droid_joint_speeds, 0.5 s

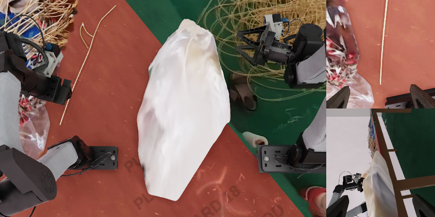R joints -1 123 31 68 -67 68, 345 -159 47, 37 92 -16, -8 -14 -99, 92. L joints 22 72 51 -66 2 37, 190 378 108, 6 -1 -100, -26 -96 0, 91. Camera 5 7 876, 17 8 -98, 0 -100 -8

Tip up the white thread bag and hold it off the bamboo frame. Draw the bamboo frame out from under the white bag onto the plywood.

[0.00, 0.00, 0.00, 0.00, 0.00, 0.01, 0.00, 0.00, 0.00, 0.00, 0.00, -0.01, -0.01, 0.01]
